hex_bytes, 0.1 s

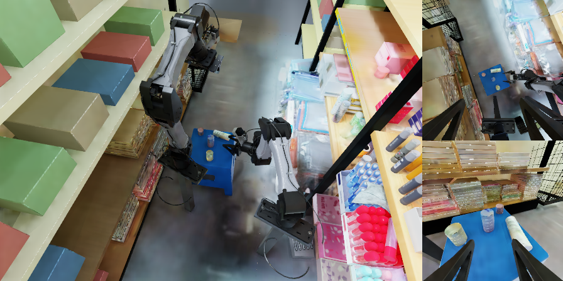R 93 970 747, -85 19 49, 50 2 87, 64. L -13 537 781, 27 87 42, 86 -2 -52, 92. Camera 1321, 0 79 61, 100 0 0

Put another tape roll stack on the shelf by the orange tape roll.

7E87E682481F7FC8064AA800800800800800800000
